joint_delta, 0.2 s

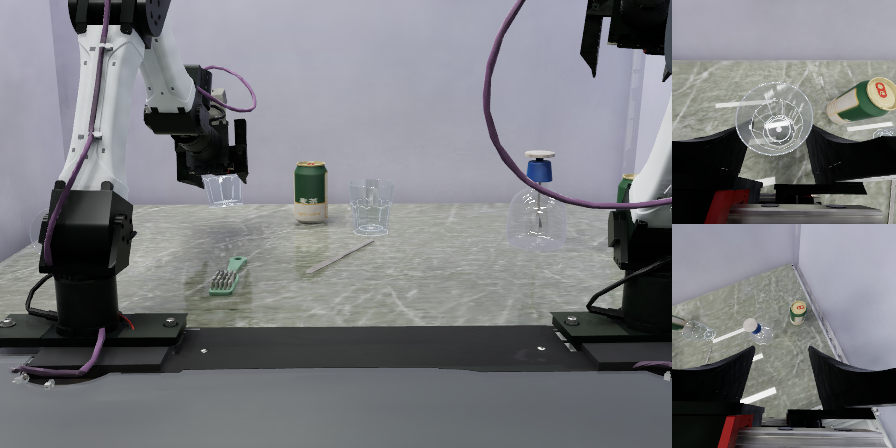R joints -13 49 61 -38 5 7, 269 -373 293, 86 -27 -44, -33 -94 -7, 86. L joints -6 117 69 24 4 -6, 554 243 92, 91 -14 -40, -10 -99 11, 77. Camera -705 46 303, 97 -1 -23, -1 -100 0

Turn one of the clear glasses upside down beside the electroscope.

L480430532336554390484
